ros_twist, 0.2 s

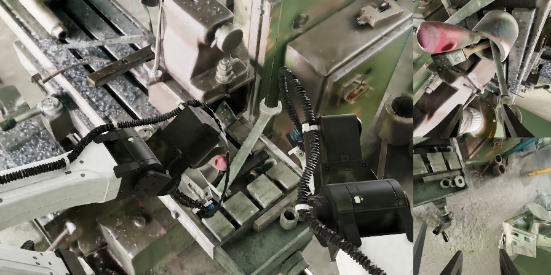R 286 -96 259, 59 -3 -80, 68 -52 52, 42. L 294 197 170, 66 32 -68, -73 48 -49, 46. Camera -111 -102 891, 50 30 -81, 51 -86 0

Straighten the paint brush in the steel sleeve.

right_twist: {linear: {x: 0.000, y: 0.000, z: 0.000}, angular: {x: 0.00, y: 0.00, z: 0.00}}
right_gripper: {position: 0.043}
left_twist: {linear: {x: -0.048, y: -0.020, z: 0.062}, angular: {x: -0.02, y: 0.00, z: -0.01}}
left_gripper: {position: 0.046}
